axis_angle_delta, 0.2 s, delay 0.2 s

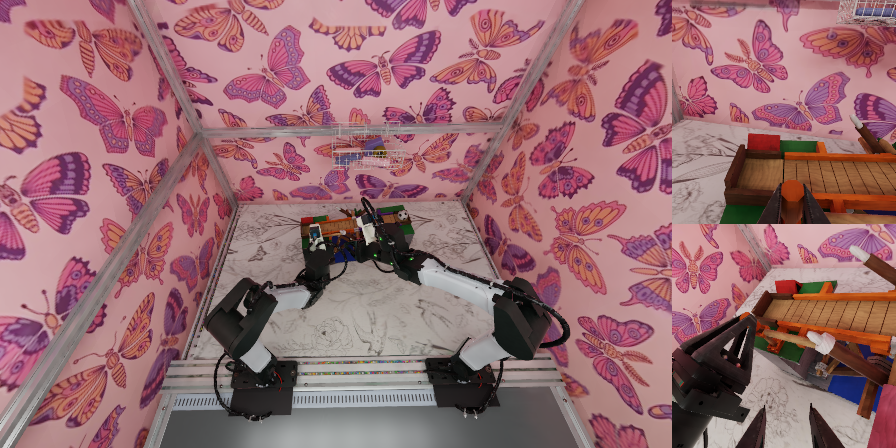R 346 26 211, 57 70 -43, 54 -71 -44, 29. L 399 141 203, 99 11 -5, 11 -99 5, 13. Camera -121 73 886, 64 0 -77, -2 -100 -1

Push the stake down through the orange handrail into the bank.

right position: 0.0 0.0 0.0; rotation: 0.62 -0.78 0.10 0.1; gripper: 3.1
left position: 0.0 0.0 -0.2; rotation: -0.61 -0.76 0.24 0.3; gripper: 0.0
